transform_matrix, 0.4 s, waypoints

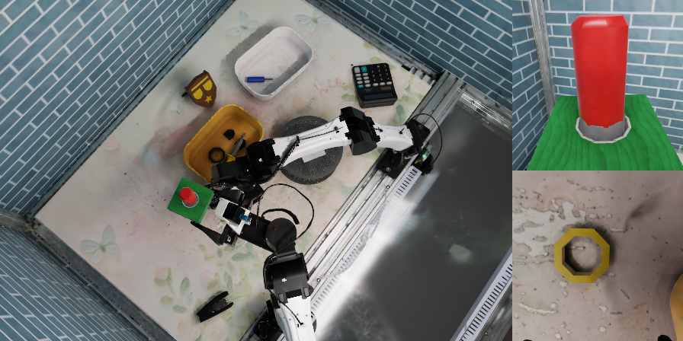R 297 141 90, 9 30 -95, 96 -27 0, 69. L 276 254 436, 97 24 0, 24 -97 2, 72. Camera 72 344 1417, 17 -21 -96, -79 -62 0
right matrix: 0.253 0.964 0.088 0.297 0.915 -0.268 0.301 0.141 0.313 0.004 -0.950 0.090; gripper: 0.069
left matrix: -0.003 0.242 0.970 0.276 0.024 -0.970 0.242 0.254 1.000 0.024 -0.003 0.436; gripper: 0.072

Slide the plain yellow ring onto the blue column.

right matrix: 0.249 0.964 0.092 0.297 0.908 -0.266 0.323 0.158 0.336 0.003 -0.942 0.088; gripper: 0.070
left matrix: 0.000 0.234 0.972 0.277 0.022 -0.972 0.234 0.254 1.000 0.022 -0.005 0.436; gripper: 0.031
